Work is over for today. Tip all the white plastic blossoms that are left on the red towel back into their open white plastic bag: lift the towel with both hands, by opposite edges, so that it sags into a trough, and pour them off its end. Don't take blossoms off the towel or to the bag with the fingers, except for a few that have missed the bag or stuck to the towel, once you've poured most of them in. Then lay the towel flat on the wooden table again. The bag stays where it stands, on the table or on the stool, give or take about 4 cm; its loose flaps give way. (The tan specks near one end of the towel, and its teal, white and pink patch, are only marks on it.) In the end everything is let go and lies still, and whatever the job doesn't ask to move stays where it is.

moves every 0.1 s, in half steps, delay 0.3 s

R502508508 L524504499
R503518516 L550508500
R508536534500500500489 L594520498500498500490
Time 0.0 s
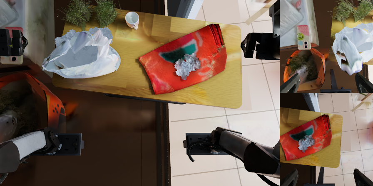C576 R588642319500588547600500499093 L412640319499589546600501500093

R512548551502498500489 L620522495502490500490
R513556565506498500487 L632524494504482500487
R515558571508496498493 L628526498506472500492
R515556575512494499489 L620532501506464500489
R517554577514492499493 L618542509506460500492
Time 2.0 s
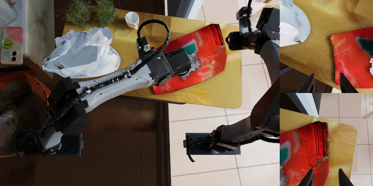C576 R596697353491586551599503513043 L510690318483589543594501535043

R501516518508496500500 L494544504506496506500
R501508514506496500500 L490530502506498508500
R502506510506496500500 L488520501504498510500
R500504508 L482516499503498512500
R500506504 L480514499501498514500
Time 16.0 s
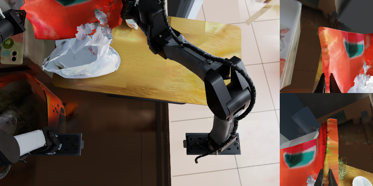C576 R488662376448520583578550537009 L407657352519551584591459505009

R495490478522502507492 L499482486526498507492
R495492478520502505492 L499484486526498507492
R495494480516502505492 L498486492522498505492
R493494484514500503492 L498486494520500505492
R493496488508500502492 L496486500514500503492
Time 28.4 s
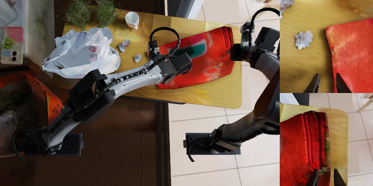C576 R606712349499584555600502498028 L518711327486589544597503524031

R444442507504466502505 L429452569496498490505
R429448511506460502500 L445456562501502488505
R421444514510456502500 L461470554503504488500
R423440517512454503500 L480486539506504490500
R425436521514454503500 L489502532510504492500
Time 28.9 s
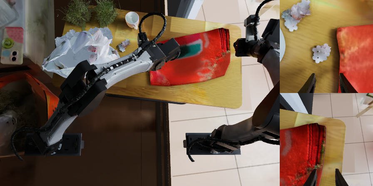C576 R604701349496584554600500507032 L507712334485593533596506526042

R425436519514454505500 L491514528512502495500
R421436516514454505500 L491524526512500497500
R421436514512456505505 L491526526510500498500
R423436513512456505505 L489528524508498500500
R435442511512464505500 L489528524506498500500
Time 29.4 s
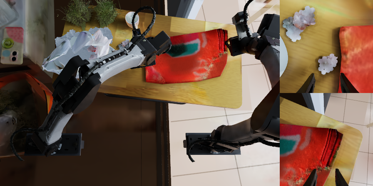C576 R593697350483584552595500530032 L504713337490594532597502524044

R446452510510470506500 L489528524506498500500
R460460506510480506500 L487528523506498502500
R468462509510486506500 L487528521506498502500
R471464511510490506500 L487528521506498502460
R473464511510490506500 L487528521506498502460
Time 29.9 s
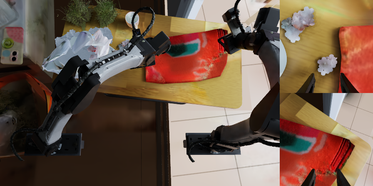C576 R584692351473583549587499549037 L504713337491594532597501523044

R473464511510490506500 L475528515504496508478
R473464511510492504500 L469528511502494510492
R479468511508494504500 L469528511502494510492
R488476507506496502500 L469528511502494510492
R496488506 L469528511502494510492
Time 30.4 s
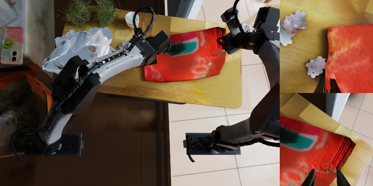C576 R583691351471582549586500551037 L507713339495594535598497522009

L469528511502494510492
L469528511502494510492
L469528511502492510492
L469528511502492510492
L469528511502492510492
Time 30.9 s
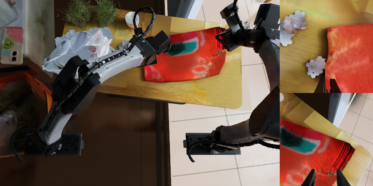C576 R581687352469580551585499553037 L507713339495594535598497521009

L469528511502492510492
L469528511502492510492
L469528511502492510492
L469528511502492510492
L469528511502492510492
L469528511502492510492
L469528511502492510492
L469528511502492510492
L469528511502492510492
L469528511502492510492
L469528511502492508492
L469528511502492510492
L469528511502492510492
L469528511502492510492
L469528511502492510492
L469528511502492510492
L469528511502492510492
L469528511502492510492
L469528511502492508492
L469528511502492510492
L469528511502492510492
L484512505502492510492
L498496500502492510492
L498498500502492508492
L496498500504492506492
L492500502504494504522
L492500502504494504522
L494500504504494504517
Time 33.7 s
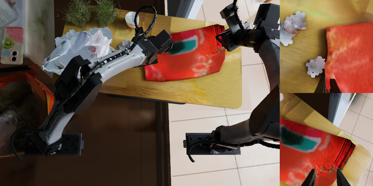C576 R581687352469580551585499553037 L507713339493594534597499522009

L504500506504496498500
L504500506
L506500506
L506482506
L506464506
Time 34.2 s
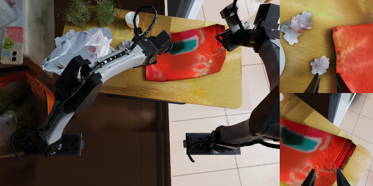C576 R581687352469580551585499553037 L505713338490594533597502525029

L504432506504504500505
L502402506504506498505
L498390508504522500506
L492388508504536500500
L482396507502556500505
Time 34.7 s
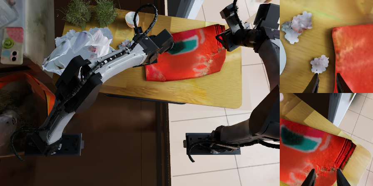C576 R581687352469580551585499553037 L506710339490594532597502525032

L481392511504570498500
L477400517504580496500
L481416521506584494500
L489434518506588494500
L495444514506590494500
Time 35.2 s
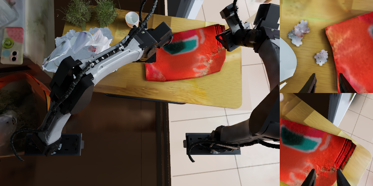C576 R581687352469580551585499553037 L505702337495596528600505500039

L499446514506590492500
L499444514508590490500
L499444514508590490500
L497444514509592488500
L499456512509588488500
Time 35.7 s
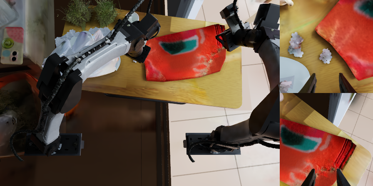C576 R581687352469580551585499553037 L502702337507598519588503452040

L500470510508586490500
L504490510508576490500
L506510508508568492500
L506514510506550494500
L504510510506538494500
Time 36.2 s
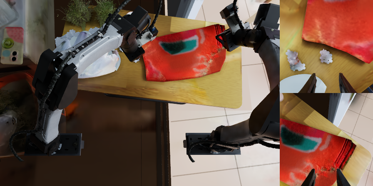C576 R581687352469580551585499553037 L500702337518598510554498416040

L501494512508524492500
L501480514510514492500
L501474516510508492500
L501470516508506492500
L501470516508504492500
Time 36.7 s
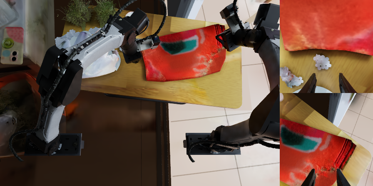C576 R581687352469580551585499553037 L500709336519598502531496405040

L499470516508504492500
L499472514508502494500
L502472510508502494500
L504474506506502494500
L504474504506502496500
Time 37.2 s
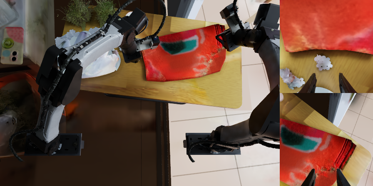C576 R581687352469580551585499553037 L500708337520598503529497404040

L502480502
L500490500
hold
L498504498
L500504498
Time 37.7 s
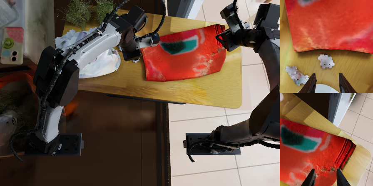C576 R581687352469580551585499553037 L500705338523597506528499404040

L500504498
L500504500
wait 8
L500520502
L500538502
L500554504
L498568504
L500566506
L500564508
L500550506
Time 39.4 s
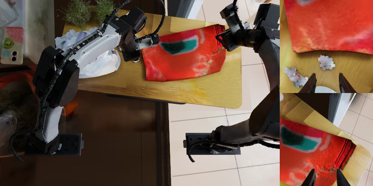C576 R581687352469580551585499553037 L501708338523597506528500404040

L498540506
L496532504
L496528502
L494528500496498502461
L492528498496498504461
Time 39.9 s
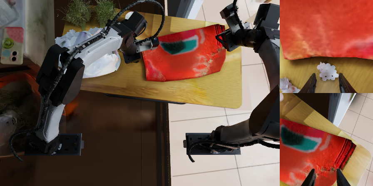C576 R581687352469580551585499553037 L501713339524597507528500404040

L492528498496498504484
L492528498
L492526498
L492524498
L492524498
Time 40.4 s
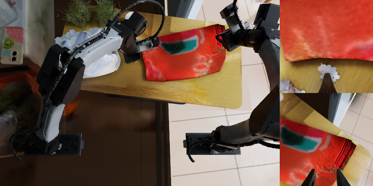C576 R581687352469580551585499553037 L501714339524597507528500404000

L492524498
L492524498
L492524498
L492524498
L492524498
L492524498
L492524498
L494506496
L494486496
L494486496496500504540
L496488498498500502540
L496488498498500502527
L498484502
L500482502
L500480504
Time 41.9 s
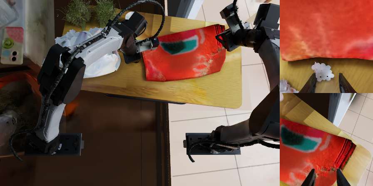C576 R581687352469580551585499553037 L501714339523597506528499404040

L502480504
L504482506
L504498506
L502516504
L502524502
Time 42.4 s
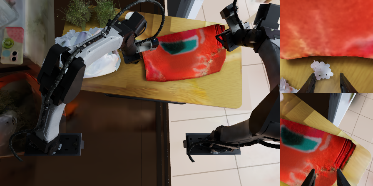C576 R581687352469580551585499553037 L501714338522597505528498404042

L500528500
L498528498
L498524498
L498522496
L496522496
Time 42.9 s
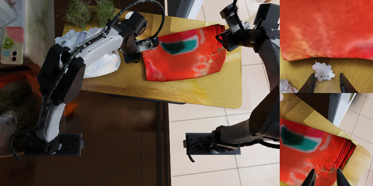C576 R581687352469580551585499553037 L501714339523597506528499404042

L496522496
L496522494
L496518494
L496514494
L496512496
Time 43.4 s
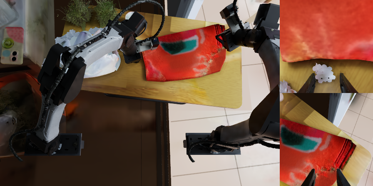C576 R581687352469580551585499553037 L501715339523597506528500404042

L496512496
L498508496498500502460
L498504498498500502460
L498504494496500502478
L496506494496500502479
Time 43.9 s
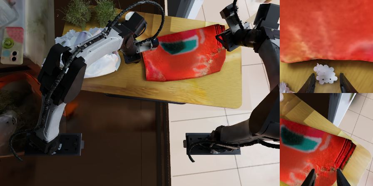C576 R581687352469580551585499553037 L501716340523597507528500404033

L496504494496500502480
L498504494496500502480
L498504494
L498504494
L498504494
L498504496
L498504496
L498504496
L498504496
L498504496
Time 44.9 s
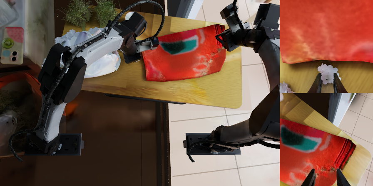C576 R581687352469580551585499553037 L501716340523597507528500404021

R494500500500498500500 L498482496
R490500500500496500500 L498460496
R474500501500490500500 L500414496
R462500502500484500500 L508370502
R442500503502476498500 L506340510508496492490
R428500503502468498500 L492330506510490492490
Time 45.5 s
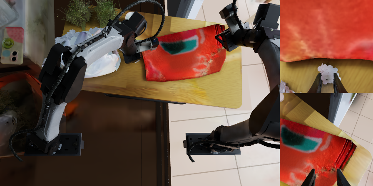C576 R580687352469580551584499554037 L500715338521598504528497404021

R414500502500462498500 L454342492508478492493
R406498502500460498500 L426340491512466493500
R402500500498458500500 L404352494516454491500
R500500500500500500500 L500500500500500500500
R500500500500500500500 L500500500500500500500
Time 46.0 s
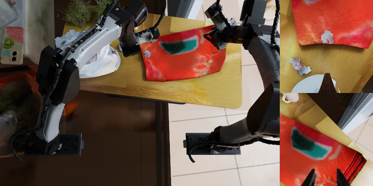C576 R567687354462580547574496567037 L497697338519598501533495406000

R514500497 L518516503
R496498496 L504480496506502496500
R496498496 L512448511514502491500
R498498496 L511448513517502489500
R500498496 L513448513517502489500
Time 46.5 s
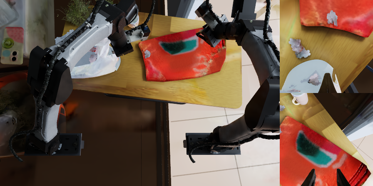C576 R561687356459580544568495573037 L490697336515599497542491410000

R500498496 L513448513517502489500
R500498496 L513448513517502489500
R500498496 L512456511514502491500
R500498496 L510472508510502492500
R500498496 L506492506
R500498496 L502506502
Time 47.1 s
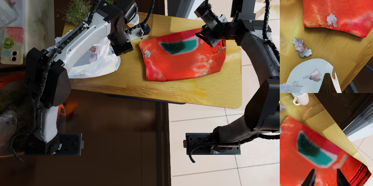C576 R561687356459580544568495573037 L491692337517599501542493409000

R500498496 L500508500
R500496498 L500508498
L500508498
L500508496
L498508498
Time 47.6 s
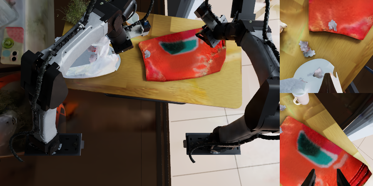C576 R561687355459580544568495573037 L491689338520598505541496409000

L498508498
L510510500500502500514
L522510503502504496508
L545512512508506490517
L569516515513510485510
L583520520515512483521
L587526522515514481514
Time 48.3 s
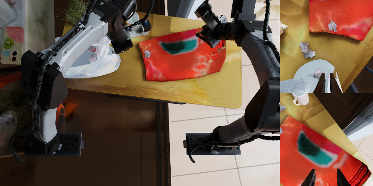C576 R561687355459580544568494573037 L492689338521598506541496409012

L579532526513512483520
L571532527513510483513
L559538525513508487507
L551542522511506488500
L539552518506504492500
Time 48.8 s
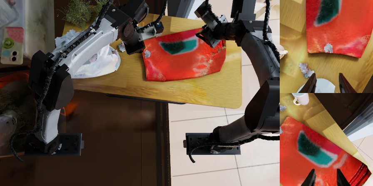C576 R561687355459580544568494573037 L505691340532594512533500406042

L531560515504502496500
L524560511
L522556509
L518542509
L514532509
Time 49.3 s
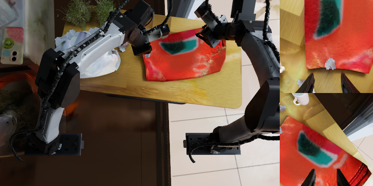C576 R561687355459580544568494573037 L512699343537592515530503405046

L510524506
L508520504
L506520502
L504522502
L504522500
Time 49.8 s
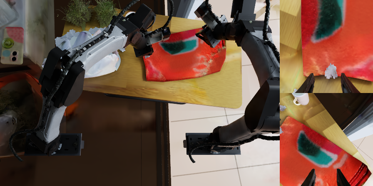C576 R561687355459580544568494573037 L514703344538591516529504405046

L502520500
L502512500
hold
L500496502
L500496502
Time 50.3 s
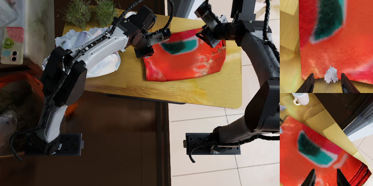C576 R561687355459580544568495573037 L515706343538591515529503404046

L500496502
L500496502
hold
hold
hold
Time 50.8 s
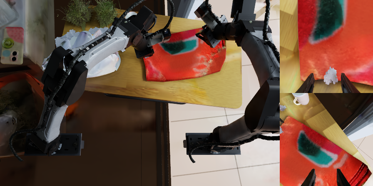C576 R561687355459580544568495573037 L515706344538591515530503405046

hold
L500496502
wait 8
L498508498498500502500
L494518496494500504500
L490530492492500506500
L487544487488500507500
L487544487488500507500
L489540487490500506500
L492526492492500504500
L494518494494500502500
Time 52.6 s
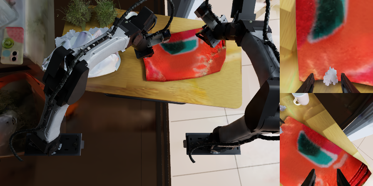C576 R561687355459580544568495573037 L514709343535593513530502405046

L494516494
L496516494
L496516494
L496516494
L496514494
L498508494
L498504496
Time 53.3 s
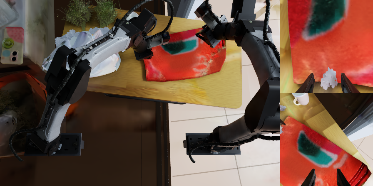C576 R561687355459580544568495573037 L514711342534593511530501405046

hold
hold
hold
hold
L496502498
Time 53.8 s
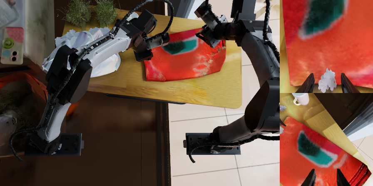C576 R561687355459580544568495573037 L514712342534594510529499404046

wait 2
L498500500500500500495
L498500500500500500495
L498500500500500500495
L498500498500500500495
L498500496500500500495
L498500496498500502495
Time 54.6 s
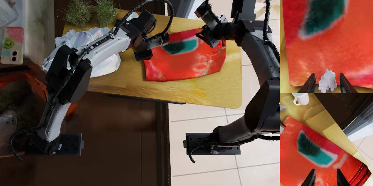C576 R561687355459580544568495573037 L513712342534593510530499404041

L498500496498500502495
L498498498500500502495
L500498498500500502495
L498498498500500502495
L498498498500500502495
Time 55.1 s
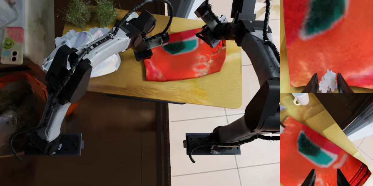C576 R561687355459580544568495573037 L514712342535593510530499404033

L498498498500500500495
L498498498500500500495
L500498498500500502495
L498500498500500502495
L498498500500500500495
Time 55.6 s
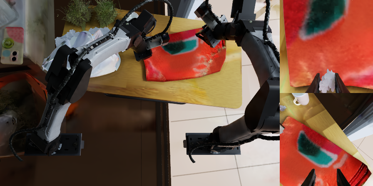C576 R561687355459580544568495573037 L514712342535593510530499404025

L498500500500500500495
L498500500500500500495
L500498500500500500495
L500498500500500500508
hold
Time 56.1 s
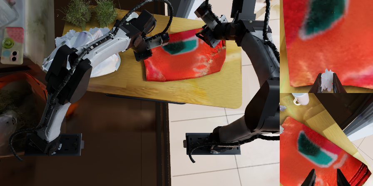C576 R561687355459580544568495573037 L514712342535593510530499404019

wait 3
L498486500
L496472498
L494436496
L492398498
R492500500500496500500 L490364504506498496500
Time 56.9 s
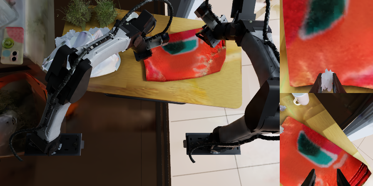C576 R561687355459580544568495573037 L513712342534594509530498405019

R484500499500492500500 L489340512510496490500
R460500500500482500500 L468344509512488491500
R438502499500472500500 L444364505510480494500
R414508500500460502500 L416394502506470496500
R400516497496452502500 L400416499504464498500
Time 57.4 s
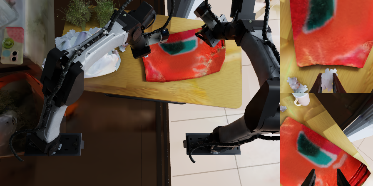C576 R560686355459580544567494574037 L510697339531595506530496405019

R396520493494450502500 L390442499504458500500
R394518491494448502500 L390454503506454500500
R396520487496450504500 L392468507508450498500
R400524487494452504500 L391476511508446498500
R405532486494456504500 L391480517510444496500
